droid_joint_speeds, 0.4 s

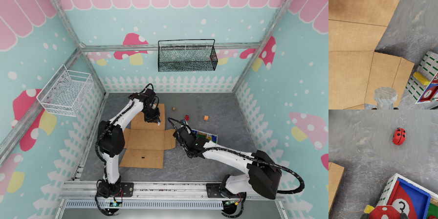R joints 52 83 50 -23 38 25, 292 -103 117, 75 -4 -66, 15 -96 23, 29. L joints -23 117 106 -69 24 -34, 370 73 131, -2 -43 -90, 15 -89 42, 13. Camera -89 23 881, 59 1 -80, 1 -100 -1

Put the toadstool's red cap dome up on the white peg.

[-0.89, 0.16, 0.34, -0.61, -0.75, 0.27, 0.75, 0.00, 0.00, -0.01, 0.00, 0.00, 0.00, 0.94]
